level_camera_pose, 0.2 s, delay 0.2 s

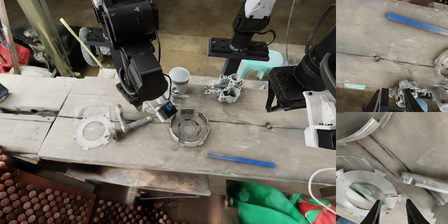R -65 408 294, -1 100 1, -75 0 -66, 39. L 235 308 216, 0 100 10, -100 1 -8, 35. Camera 430, 0 84 55, 100 0 0
R484602323499600501425500434039 L559577304500600510400501492035

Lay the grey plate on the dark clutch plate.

R484605324499600501425500434040 L559573302501600504400501492035
